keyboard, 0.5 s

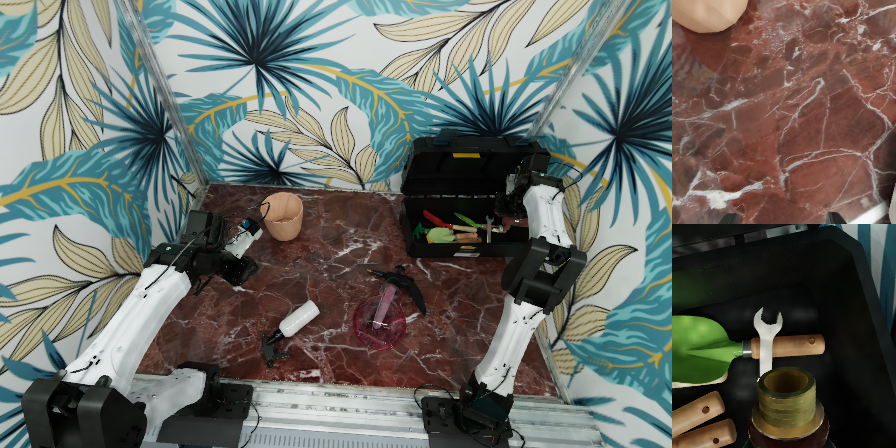R 557 662 608, 29 86 42, 95 -19 -26, 27. L -203 644 388, 31 83 46, 83 -1 -55, 42. Camera 817, 2 77 63, 100 -3 0

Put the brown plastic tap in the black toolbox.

R> d4 f50 w2 k4 e1 j1 x27 L> x1
